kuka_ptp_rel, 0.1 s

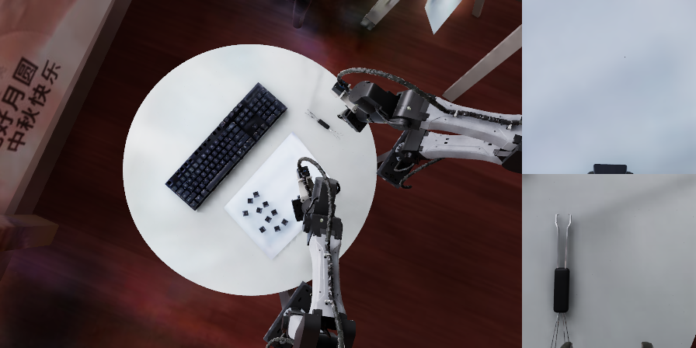R joints 11 58 36 -41 6 13, 238 -280 88, 46 -2 -89, -5 -100 0, 38. L joints -63 99 60 -33 -8 -23, 186 -4 44, 27 -21 -94, -63 -78 -1, 15. Camera 272 103 1031, 6 -9 -99, -81 -58 0

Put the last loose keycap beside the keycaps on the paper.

R: GRIP(38.0)
L: PTP_REL {A1 2.60, A2 -1.61, A3 -1.47, A4 0.51, A5 0.92, A6 2.55}
L: GRIP(0.0)
